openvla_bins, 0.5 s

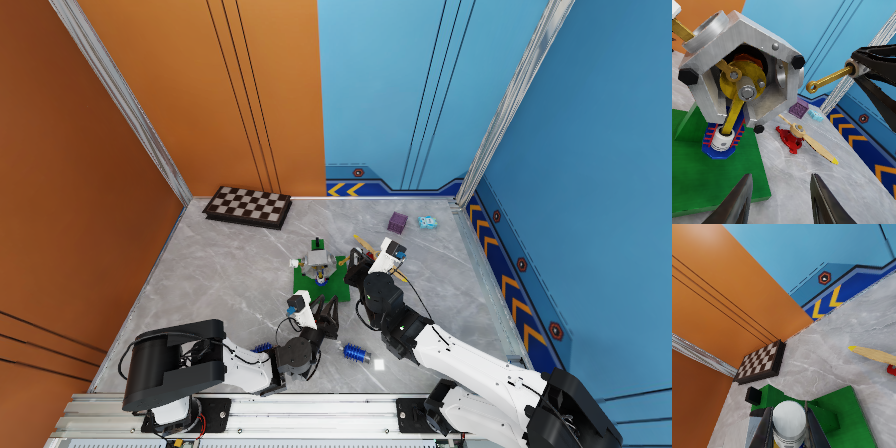R 55 78 681, -21 -62 75, 74 40 54, 21. L -21 203 704, 37 -68 63, 82 -8 -57, 43. Camera 796, -1 -64 -77

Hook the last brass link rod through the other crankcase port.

128 128 128 128 128 128 0 128 128 128 128 128 129 118
